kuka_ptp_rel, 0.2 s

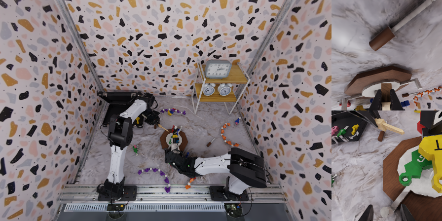R joints 70 95 40 14 36 50, 224 28 72, 76 36 -54, 22 -93 -30, 32. L joints -18 129 109 -67 24 -69, 405 99 78, -7 -43 -90, 78 -58 22, 12. Camera -129 62 879, 64 -2 -77, 0 -100 2

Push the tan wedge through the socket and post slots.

R: GRIP(31.4)
L: PTP_REL {A1 -0.97, A2 1.53, A3 1.40, A4 -1.42, A5 -1.82, A6 -2.81}
L: GRIP(0.0)
